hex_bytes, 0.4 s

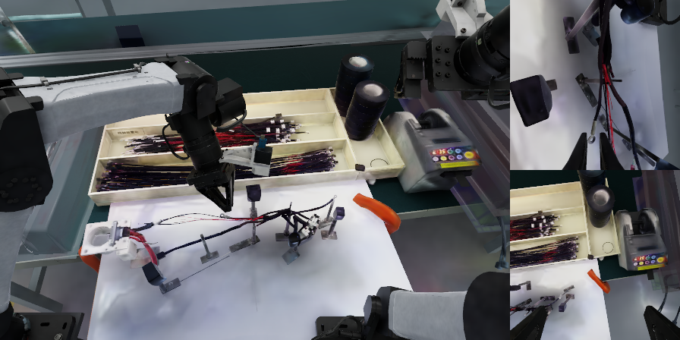R 255 278 343, 2 87 49, 100 0 -3, 95. L -54 502 288, 31 82 -48, -11 -48 -87, 14. Camera 596, 0 81 59, 100 0 0

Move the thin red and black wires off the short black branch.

80080080080080080000080981B8C77EB7FA81EDE5
